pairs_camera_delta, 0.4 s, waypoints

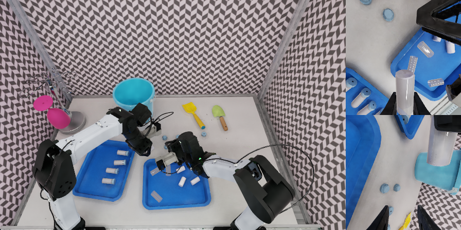R -17 144 896, -57 -10 81, -35 -87 -35, 40. L -113 158 848, 27 63 73, 70 40 -60, 22. Camera 881, -1 -64 -77

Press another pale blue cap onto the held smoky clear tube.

R: position x=+118 y=-3 z=+26 rotation rx=-19.5 ry=+14.0 rz=-3.7 grip=+1 | L: position x=+7 y=-27 z=+15 rotation rx=+23.2 ry=+6.5 rz=+22.4 grip=-4
